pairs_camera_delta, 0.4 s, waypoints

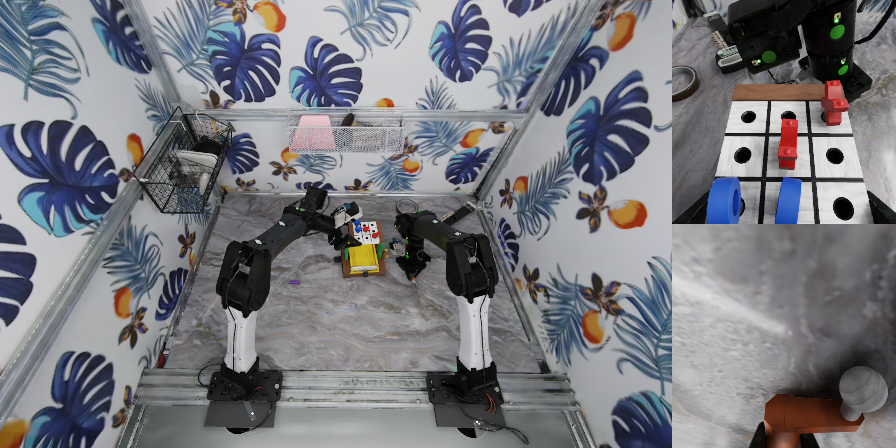R 268 184 996, 10 80 59, 88 -34 32, 17. L 64 30 916, 86 26 43, 8 78 -62, 79. Camera 907, 0 -63 -78

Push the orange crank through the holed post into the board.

R: position x=+4 y=-39 z=-19 rotation rx=-0.3 ry=+15.5 rz=+18.7 grip=-14 | L: position x=+0 y=+3 z=+3 rotation rx=-0.6 ry=-0.2 rz=+0.2 grip=-13
